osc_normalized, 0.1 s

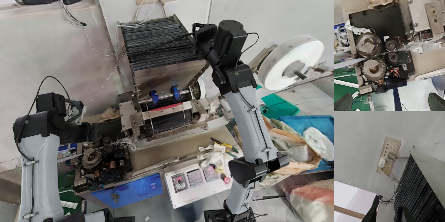R 486 -135 594, 97 24 10, 16 -23 -96, 33. L 277 302 313, 45 1 -90, 1 -100 0, 92. Camera -73 -6 832, 65 -2 -76, -6 -100 -3

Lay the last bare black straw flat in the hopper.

[-0.001, -0.003, 0.001, -0.056, -0.026, 0.051, 0.25, 0.000, 0.000, 0.000, 0.000, 0.000, 0.000, -1.00]
